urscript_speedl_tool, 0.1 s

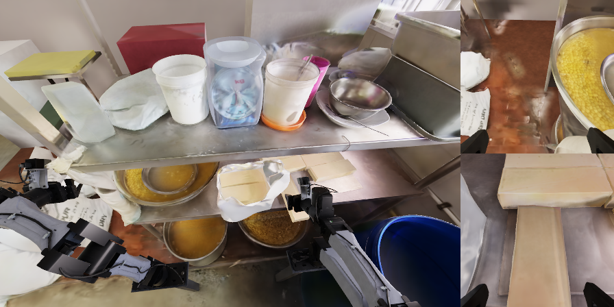R 286 740 376, -15 59 79, 98 1 18, 91. L -590 521 321, -7 54 84, 99 -2 10, 92. Camera 827, -2 76 65, 100 2 0

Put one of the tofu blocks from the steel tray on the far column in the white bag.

speedl(in_tool([-0.013, -0.001, 0.024, 0.01, -0.03, -0.01]), a=5) # right
rq_move(1) # right
speedl(in_tool([0.000, 0.000, 0.000, 0.00, 0.00, 0.00]), a=5) # left
rq_move(0) # left
